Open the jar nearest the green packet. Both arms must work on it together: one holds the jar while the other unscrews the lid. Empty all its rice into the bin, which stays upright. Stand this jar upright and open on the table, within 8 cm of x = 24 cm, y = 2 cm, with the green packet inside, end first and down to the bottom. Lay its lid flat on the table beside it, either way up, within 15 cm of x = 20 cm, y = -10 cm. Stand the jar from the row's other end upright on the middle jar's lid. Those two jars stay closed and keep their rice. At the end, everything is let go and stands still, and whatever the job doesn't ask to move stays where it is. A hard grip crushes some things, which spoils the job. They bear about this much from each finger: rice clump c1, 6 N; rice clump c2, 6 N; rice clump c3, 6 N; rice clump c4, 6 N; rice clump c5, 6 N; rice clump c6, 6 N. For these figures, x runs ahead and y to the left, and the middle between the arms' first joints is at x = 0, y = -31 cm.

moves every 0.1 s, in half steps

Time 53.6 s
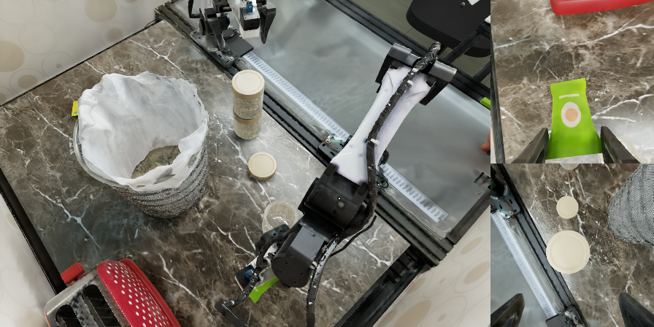C563 R500627387508593465403500476093 L513667275463590476446501584053

L533392597521486478500
L538396603522486477500
L541410603522486477500
L544422603522486477500
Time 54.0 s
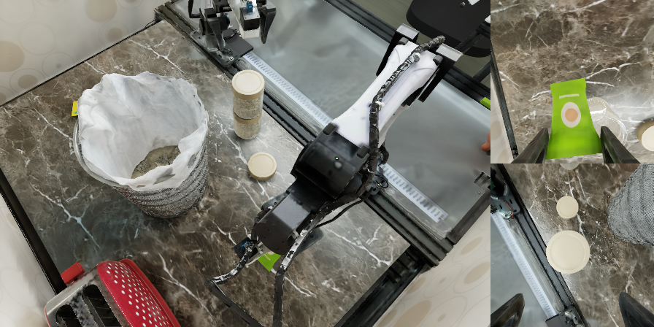C563 R500627387508593465403500476093 L518657288482597486444502583053

L537438584519486484500
L533454578519486484500
L527466570519486487500
L519474564518488489500
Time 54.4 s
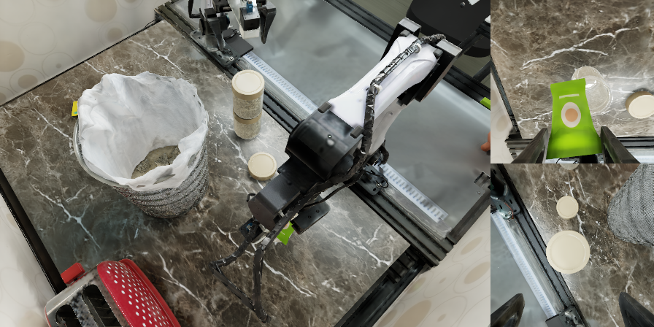C563 R500627387508593465403500476093 L524654299498600496441502581053

L509476545511490496500
L501486533510490501500
L496490526507490504500
L493494523507492504500
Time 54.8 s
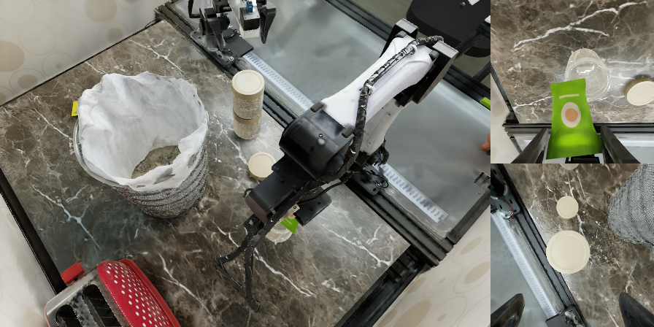C563 R500627387508593465403500476093 L527655304506600502440503580053

L492496522507492504500
L492498522507492504500
L493500523506492505500
L493500523506494505500
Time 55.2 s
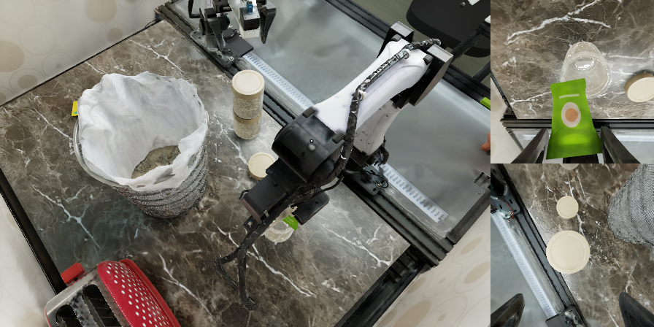C563 R500627387508593465403500476093 L528657305511599505439503580053

L493498523506494505500
L490494518504494508500
L490490515502492510500
L490488512501492511500
